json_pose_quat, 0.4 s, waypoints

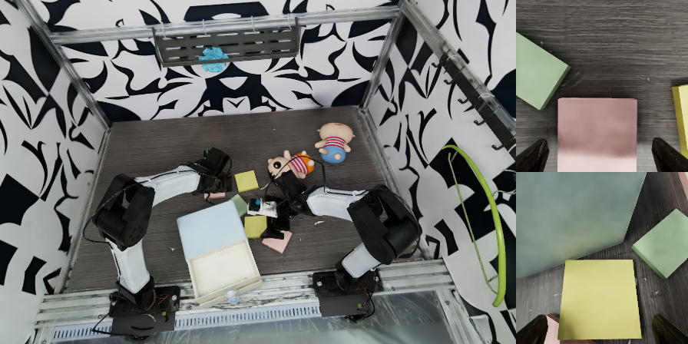R 202 -69 40, 1 65 -76, 100 -7 -5, 87. L 366 97 33, 43 1 -90, 3 -100 1, 88. Camera -170 -38 909, 55 -3 -83, -8 -100 -2
{"right": {"position": [0.202, -0.069, 0.040], "rotation": [0.250, -0.692, -0.634, -0.236], "gripper": 0.087}, "left": {"position": [0.366, 0.097, 0.033], "rotation": [0.000, -0.975, -0.013, -0.220], "gripper": 0.088}}

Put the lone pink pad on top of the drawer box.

{"left": {"position": [0.366, 0.099, 0.015], "rotation": [-0.002, -0.977, -0.011, -0.214]}}
